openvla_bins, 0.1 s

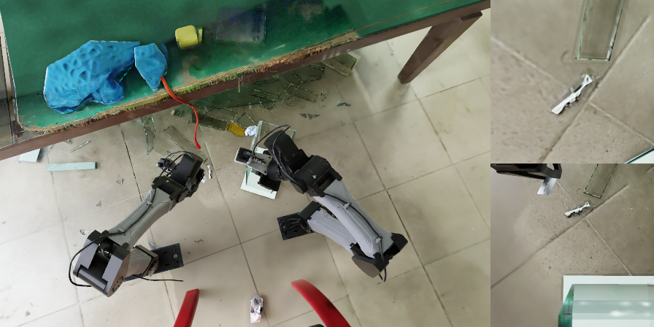R 29 19 878, -55 4 83, 30 -92 24, 6. L -170 40 1057, 13 -14 98, 47 -86 -18, 22. Camera 1160, 0 -24 -97

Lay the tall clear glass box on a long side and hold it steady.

128 128 128 128 128 128 0 120 124 127 112 139 117 47
